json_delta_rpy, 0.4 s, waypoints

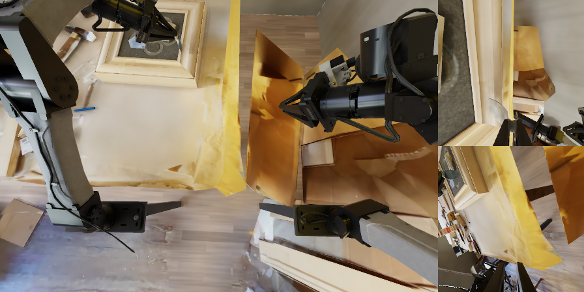R 253 -148 180, 30 58 -76, -37 -66 -65, 15. L 513 146 122, 10 -81 -58, -2 -58 81, 8. Camera 56 -1 564, 26 1 -97, 2 -100 -1

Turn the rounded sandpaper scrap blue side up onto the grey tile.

{"right": {"position": {"x": 0.0, "y": -0.2, "z": 0.2}, "rotation": {"roll": 0.1, "pitch": 0.2, "yaw": -0.1}, "grip": 0.15}, "left": {"position": {"x": 1.9, "y": 3.4, "z": 2.8}, "rotation": {"roll": -1.1, "pitch": -0.9, "yaw": -0.3}, "grip": 0.00}}
